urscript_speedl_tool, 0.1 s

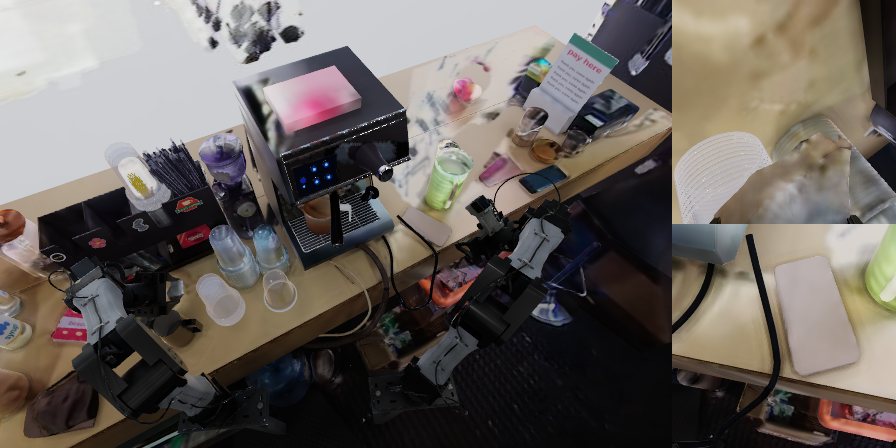R 342 793 469, -46 73 52, 76 1 65, 92. L -419 836 339, 32 83 45, -3 -47 88, 52. Camera 959, -1 84 54, 100 1 0

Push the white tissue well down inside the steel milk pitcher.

speedl(in_tool([0.000, 0.000, 0.000, 0.00, 0.00, 0.00]), a=5) # right
rq_move(0) # right
speedl(in_tool([0.000, -0.048, -0.072, -0.12, -0.04, -1.22]), a=5) # left
rq_move(116) # left
